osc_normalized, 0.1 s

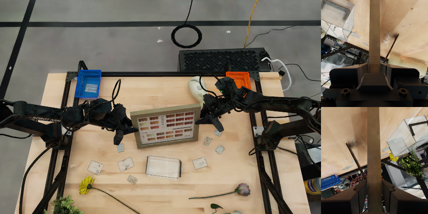R 70 -149 130, -31 82 -49, -92 -13 37, 20. L 34 110 135, -6 -87 -48, 92 13 -36, 19. Camera -275 -10 1047, 40 2 -91, 1 -100 -1

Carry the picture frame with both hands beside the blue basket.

[0.018, 0.012, 0.065, 0.000, 0.000, 0.000, 1.00, 0.022, 0.011, 0.064, 0.000, 0.000, 0.000, 1.00]
